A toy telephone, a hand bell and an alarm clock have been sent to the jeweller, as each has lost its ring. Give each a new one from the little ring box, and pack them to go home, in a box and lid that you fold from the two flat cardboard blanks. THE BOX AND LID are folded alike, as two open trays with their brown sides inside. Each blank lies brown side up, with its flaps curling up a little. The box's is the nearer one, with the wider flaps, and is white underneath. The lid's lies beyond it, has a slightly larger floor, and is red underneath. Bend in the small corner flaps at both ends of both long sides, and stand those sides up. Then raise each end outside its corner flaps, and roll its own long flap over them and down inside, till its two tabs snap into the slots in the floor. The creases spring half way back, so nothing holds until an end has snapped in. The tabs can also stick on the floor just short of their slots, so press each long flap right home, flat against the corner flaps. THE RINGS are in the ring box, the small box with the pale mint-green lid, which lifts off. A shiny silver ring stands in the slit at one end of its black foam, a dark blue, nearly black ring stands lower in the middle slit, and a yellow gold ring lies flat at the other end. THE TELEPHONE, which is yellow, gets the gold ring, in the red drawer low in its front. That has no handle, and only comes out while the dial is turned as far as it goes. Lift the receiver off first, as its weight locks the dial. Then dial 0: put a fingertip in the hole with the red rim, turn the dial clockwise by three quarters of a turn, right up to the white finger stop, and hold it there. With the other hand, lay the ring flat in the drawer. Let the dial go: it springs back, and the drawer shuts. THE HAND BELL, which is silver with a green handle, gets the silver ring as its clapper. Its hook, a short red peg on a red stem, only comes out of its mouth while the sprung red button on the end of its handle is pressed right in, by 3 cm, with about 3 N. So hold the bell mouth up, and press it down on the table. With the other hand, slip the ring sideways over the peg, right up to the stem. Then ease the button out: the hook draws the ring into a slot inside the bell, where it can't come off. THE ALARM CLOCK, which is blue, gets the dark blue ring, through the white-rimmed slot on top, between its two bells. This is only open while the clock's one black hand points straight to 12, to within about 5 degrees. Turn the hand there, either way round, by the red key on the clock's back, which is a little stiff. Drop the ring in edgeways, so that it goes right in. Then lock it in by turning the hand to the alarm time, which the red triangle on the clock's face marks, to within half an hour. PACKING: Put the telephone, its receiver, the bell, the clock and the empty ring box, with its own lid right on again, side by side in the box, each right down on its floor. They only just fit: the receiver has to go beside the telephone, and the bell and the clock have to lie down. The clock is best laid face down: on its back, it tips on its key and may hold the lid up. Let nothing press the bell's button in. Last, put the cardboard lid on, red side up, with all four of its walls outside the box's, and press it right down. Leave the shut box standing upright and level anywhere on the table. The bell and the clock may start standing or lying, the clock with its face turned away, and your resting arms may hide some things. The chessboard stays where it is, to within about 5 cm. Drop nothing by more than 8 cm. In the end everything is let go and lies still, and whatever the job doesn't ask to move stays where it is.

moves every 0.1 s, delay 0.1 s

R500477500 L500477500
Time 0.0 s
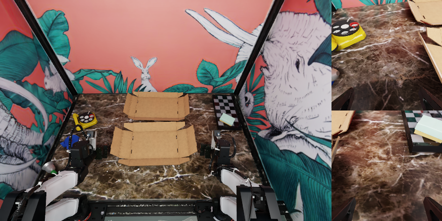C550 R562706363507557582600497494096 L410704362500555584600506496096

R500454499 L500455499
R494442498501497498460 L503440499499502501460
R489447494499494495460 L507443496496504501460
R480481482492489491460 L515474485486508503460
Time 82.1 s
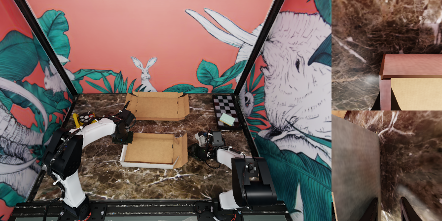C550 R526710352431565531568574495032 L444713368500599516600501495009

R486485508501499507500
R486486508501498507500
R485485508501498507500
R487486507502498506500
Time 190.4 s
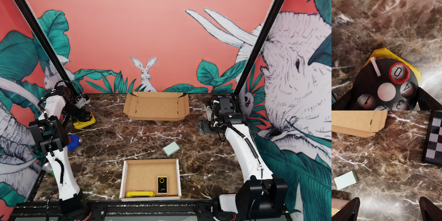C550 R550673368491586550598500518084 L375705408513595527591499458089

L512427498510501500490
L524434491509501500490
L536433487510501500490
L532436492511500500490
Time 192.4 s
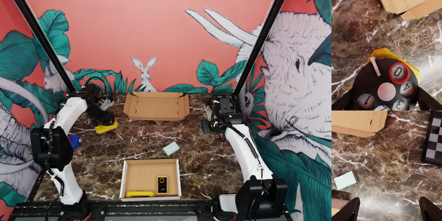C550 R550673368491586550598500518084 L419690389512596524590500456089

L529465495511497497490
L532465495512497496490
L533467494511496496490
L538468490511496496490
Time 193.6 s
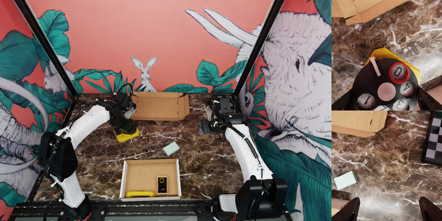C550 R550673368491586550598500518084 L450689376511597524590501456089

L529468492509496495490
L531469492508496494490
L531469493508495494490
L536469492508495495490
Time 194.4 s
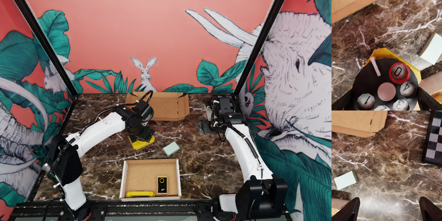C550 R550673368491586550598500518084 L472688364512596525590501456089

L508512508506495496490
L505515509506496496490
L506511511507497496490
L508504514508497494490
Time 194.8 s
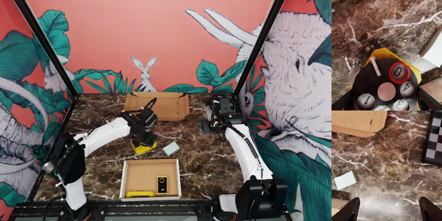C550 R550673368491586550598500518084 L473697362509597524591501458089

L509499515509497494490
L509496515508498494490
L508494514508498495490
L507493512507498495490
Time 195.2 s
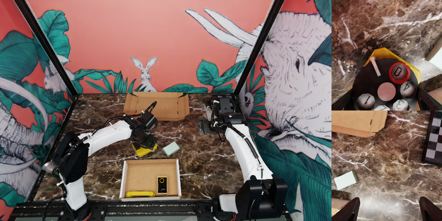C550 R550673368491586550598500518084 L474703363510596525591501458089

L506493511507498495490
L506493511507498495490
L506494511506498496490
L506491511506498496490
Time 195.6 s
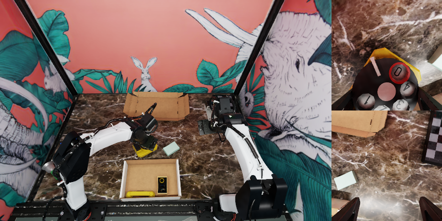C550 R550673368491586550598500518084 L474706363511596525591501459089

L506488511506498496490
L506485511507498495490
L505484510506498496490
L505484510506498496490
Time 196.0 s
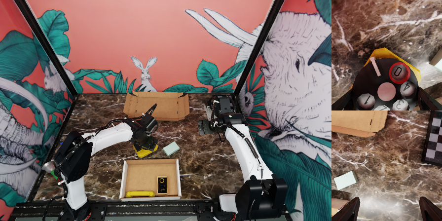C550 R550673368491586550598500518084 L474707363511596526591501459089

L505483510506498496490
L505483510506498496490
L505483510506498496490
L505483510506498496490
L505483510506498496490
L505484509506499496490
L505484508505499496490
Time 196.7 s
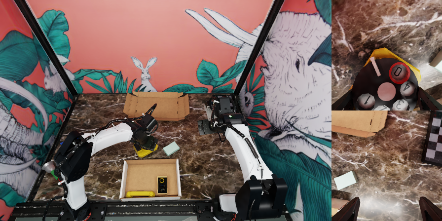C550 R550673368491586550598500518084 L474707364511596527591501459089

L504485507504500496490
L503486505504500497490
L503486505504500497490
L504486505504500497490
L503486505504500497490
L503486505503500497490
L503486504503500497490
L503486504503500497490
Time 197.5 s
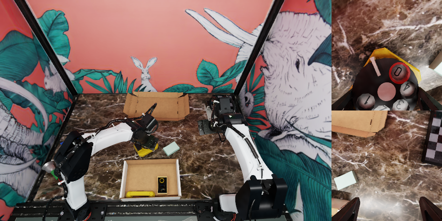C550 R550673368491586550598500518084 L475707365511595528592501460089

L503486504503500497490
L503486504503500497490
L503486504503500497490
L503486504503500497490
L503487504503500497490
L503489503503500498490
L503493502
L502494503
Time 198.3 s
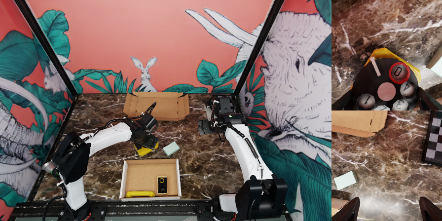C550 R550673368491586550598500518084 L475705365513595529592500460089

L502494503
L502494503
L502494503
L502494503
L502494503
L502495503
L501495502
L501497502
L501498501
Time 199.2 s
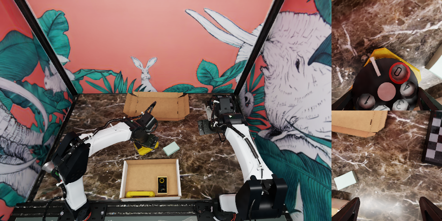C550 R550673368491586550598500518084 L475704366513594530592500460089

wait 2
L501505501
L501510501
L501514501
L499518500
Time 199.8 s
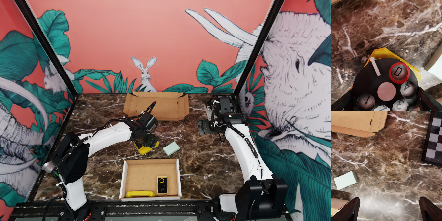C550 R550673368491586550598500518084 L476703366514594532592500460089

L497522497
L496524496497500502490
L496524496497500502490
L497525496497500502490
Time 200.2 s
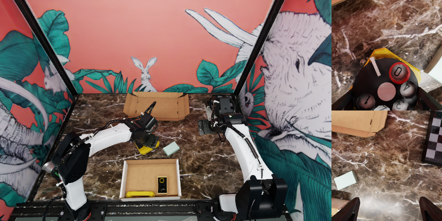C550 R550673368491586550598500518084 L476705367515593533592499460089

L497526496497500502490
L496525495496500503490
L496523495496500503490
L496523495496500503490
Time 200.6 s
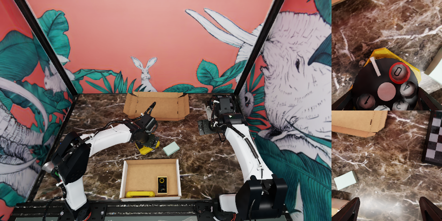C550 R550673368491586550598500518084 L476706367516593534592499460089

L496523495496500503490
L496523495496500503490
L495523494496500503490
L495523494496500504490
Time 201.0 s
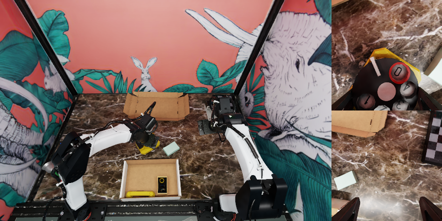C550 R550673368491586550598500518084 L477705367516592534592499460089

L495523494495500504490
L495522495496500504490
L495522495496500504490
L495522494496500504490
L495522494495500503490
L495522494495500503490
L500500500500500500490
L500500500
hold
hold
L500500500
L499499500
L500500500
L500501500
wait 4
L499505499499500501490
L498510498497500502490
L498510499497500502490
L498513498496500503490
L498516497496501503490
L498518496495501504490
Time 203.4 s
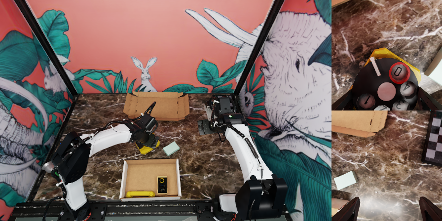C550 R550673368491586550598500518084 L477705368516592535592499460089

L497520495495501504490
L497520495495501504490
L497520495495501503490
L497521494495501503490
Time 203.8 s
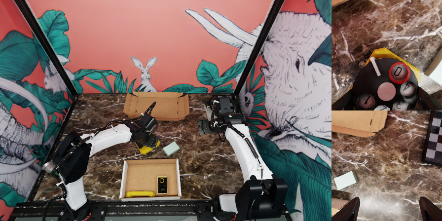C550 R550673368491586550598500518084 L477706368516592534592499460089

L497521494495501503490
L497522493495501503490
L497523493495501503490
L496524493495501503490
L496525493495501503490
L496525492495501503490
L496525492495501503490
L496524492495501503490
L497523493495501503490
L497523493496501503490
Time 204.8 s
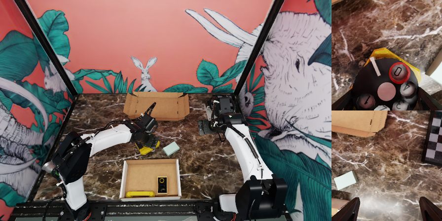C550 R550673368491586550598500518084 L476706367516593534592499460089

L497523493496501503490
L496523494496501503490
L496522494495501503490
L496522494495501503490
L497522493495501503490
L497522493495501503490
L497522493495501503490
L496522493495501503490
L497522493495501503490
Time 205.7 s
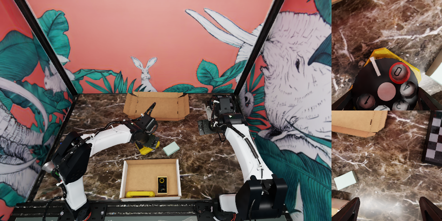C550 R550673368491586550598500518084 L476706367516593534592499460089

L497520493496501503490
L497517494496501503490
L497515495497501502490
L497515495497501502490
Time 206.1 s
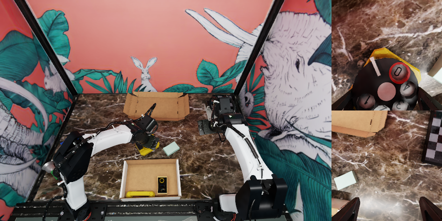C550 R550673368491586550598500518084 L476708367515593533592499460089

L497515495497501502490
L497515495497501502490
L497514495497501502490
L497514495497501502490
L497514495496501502490
L497514495496501502490
L498514494496501502490
L498514494497501502490
L498514494497501502490
L497516495496501502490
L497517495497501502490
L497519495497501502490
L498520494496501502490
L497520495496501503490
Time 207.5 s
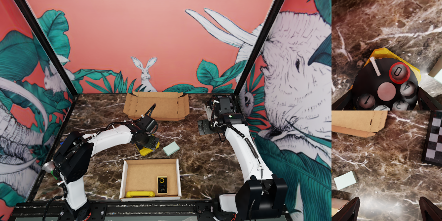C550 R550673368491586550598500518084 L476709367515593534592499460089

L498520495496501502490
L498518495497501502490
L498516495497501502490
L498516495497501502490
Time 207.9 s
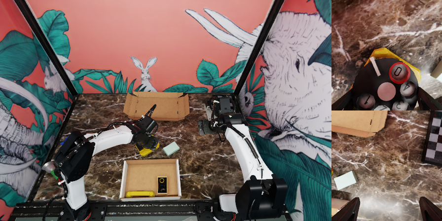C550 R550673368491586550598500518084 L476710367515593533592499460089

L498516495497501502490
L498516496497501502490
L498516496497501502490
L497516496497501502490
L498516495497501502490
L498516495497501502490
L498516495497501502490
L497516496497500502490
L497516496497500502490
L497516496497500502490
R489504490496501502460 L498516496497501502514
R479509480493502504460 L498516496497501502507
R471513472490504506463 L498515495497501502506
R469516466488505506483 L494516491495501503500
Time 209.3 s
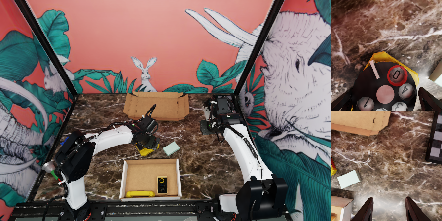C550 R546674366489587548598503518040 L477710368517592535592498460095

R470516463487507505492 L491518488494501505500
R472516464488507505500 L491519487493501505500
R473516463487508504500 L491505487493501505500
R474516464487508502500 L490492486493501505500
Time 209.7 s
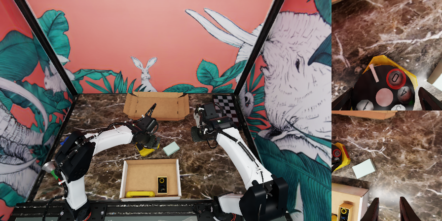C550 R535678356484591538598510516028 L478709369518591537592498460095

R474516465487507502500 L490480486493501505500
R474517464488507500500 L491467487494501505500
R475519464487507498500 L490460486494501504500
R475518465487507497500 L488459484493501505500
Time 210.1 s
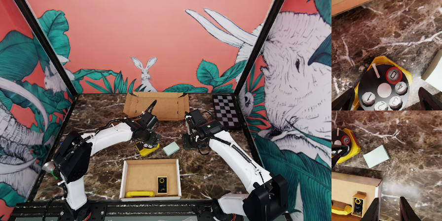C550 R526681348482594530598514513028 L478704370517592536592498460095

R477519466488507496500 L482464482493500506500
R477520467488507494500 L477468480492500506500
R478520467489507494500 L474471480492499507500
R478520468490507492500 L463478482493498506500
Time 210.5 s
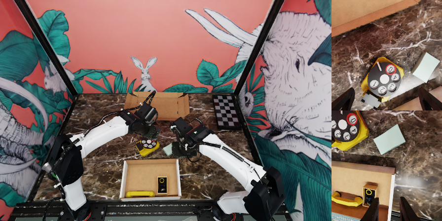C550 R513686336484597519598515510028 L478687370519591538592498460095

R478518469491507492500 L453485484495497505500
R477516470492507492500 L445492484495496505500
R477514473494507492500 L444499484495497505500
R477512475496508492500 L447503485495497505500
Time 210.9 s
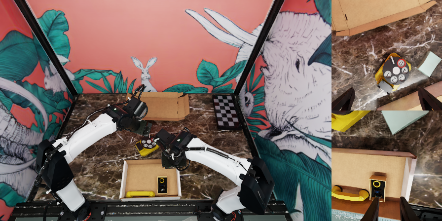C550 R504692326490599510599510508028 L467678370517590541594498466095

R478512476496508491500 L448506484495498505500
R487509483498507492500 L463507485495500504500
R495515490499506493500 L464505486496500502500
R501521495500505495500 L463505487496500502500
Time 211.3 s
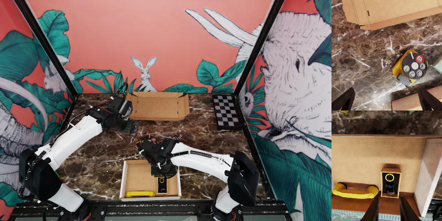C550 R495695318494600506600505504028 L452676370512589544596500473095

R501529496500504495500 L456504486497499501500
R503527496500502495500 L466504488497500501500
R503519498500502495500 L468504488497501501500
R503509500501501497500 L467504489497501500500
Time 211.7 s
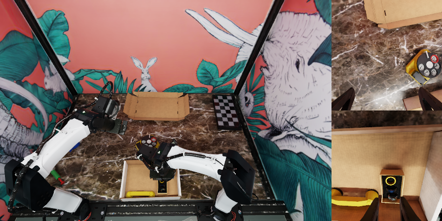C550 R494701317497600505600503501028 L439675370509588547598501478095

R504506500501501496500 L464506488496500500500
R506506499501500496500 L469505488496500500500
R507506499500500495500 L477505488496502500500
R507506498500500495500 L482508487495503500500
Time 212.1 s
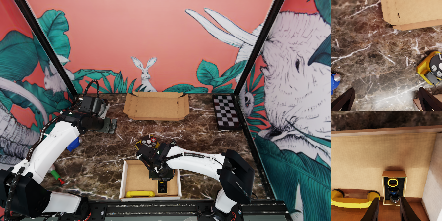C550 R493702317495600506600505500028 L427672370507586551599502484095

R507506498500500495500 L483509487495503499500
R507506498500500495500 L484509488495502499500
R507506498500500495500 L488508488495503499500
R507506498500500495500 L492509488495503499500
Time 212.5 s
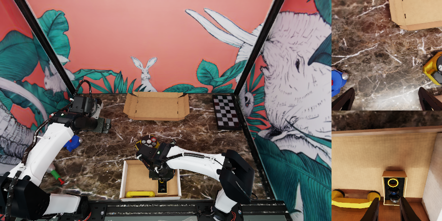C550 R493702317495600506600505500028 L421671370506585552599502485095

R507506498500500495500 L494509488495503499500
R507505498500500496500 L495510488495503499500
R507503498500500496500 L495509488495503498500
R506502498500500497500 L495510488495503498500
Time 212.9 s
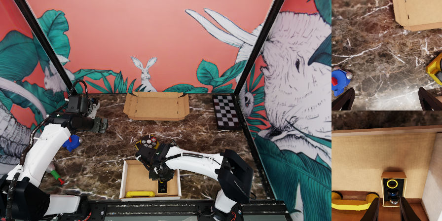C550 R494703317497600506600503500028 L417670370505585553599503486095

R505502498 L498510489495503498500
R505502498 L501510489494503499500
R505502498 L504511489494503499500
R505502498 L504511489494503498500
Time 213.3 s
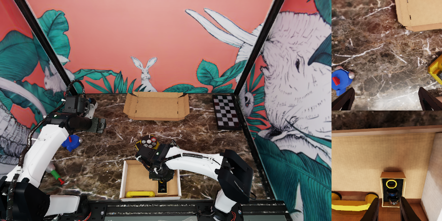C550 R494703317498600507600502500028 L415670370505584554599502486095

R505502498 L504511489494503498500
R505502498 L504511489494503498500
R505501499 L503511489494503499500
R503500499 L503511489494503499500
L503510489494503499500
L502510489494502499500
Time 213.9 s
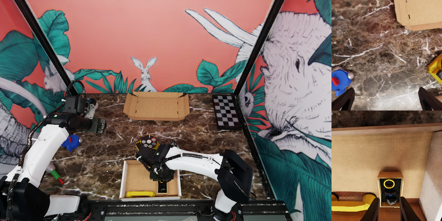C550 R495703317499600506600501500028 L415670369506584553599502485095

L502509489494502499500
L502509490494502499500
L501510489494502499500
L501510489494501499500
L501510490494501499500
L502510489494501499500
L502510489494501499500
L502510489494501499500
R500505501 L502510489494501499500
R499509501 L502510489494501499500
R499512501 L502508491495501499500
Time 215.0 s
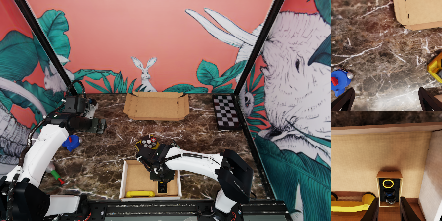C550 R496704317500600506600500500028 L416671369507585552599501484095

R497509502 L501505493497501500500
R496508503 L501503496
R495508503 L500502497
R496510503 L500500498
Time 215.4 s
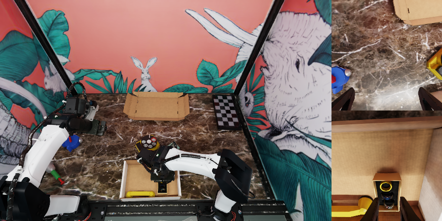C550 R496706316501600505600499500028 L416673367508587549599500484095

R495511503501499502500
R495508504
R495505504
R495502504
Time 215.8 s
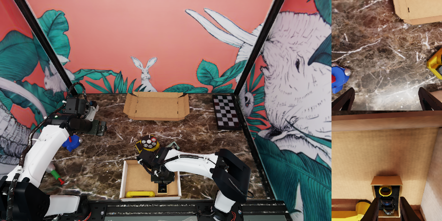C550 R496709316501600505600499500028 L416673367508587549599500484095

R496502503
R497502503
R497502503
R497501503
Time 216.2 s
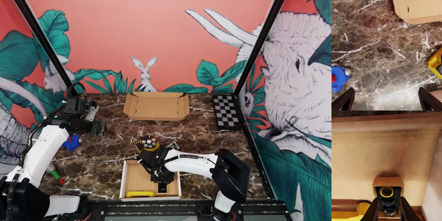C550 R496709317500600506600500500028 L416673367508587549599501483095

R497501503
R497501503
R497501503
R497501503
R497501503
R498501502
R498501502
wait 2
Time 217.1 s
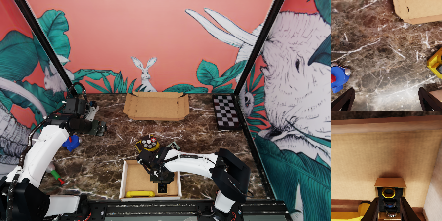C550 R495709317499600506600501501028 L416673367508587549599501483095

hold
R500504500
R500507500
R500509500
R500510501
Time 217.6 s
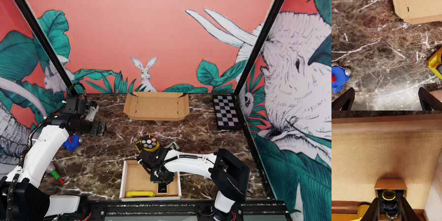C550 R495711317500600506600500501028 L416673367508587549599501483095

R499509501
R499508501
R498504501
R498502501
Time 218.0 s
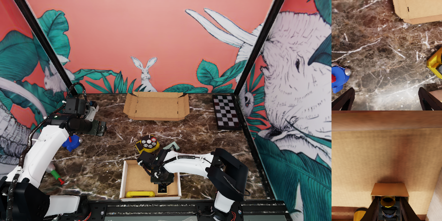C550 R495714317500600506600500501028 L416673367508587549599501483095

hold
hold
hold
hold
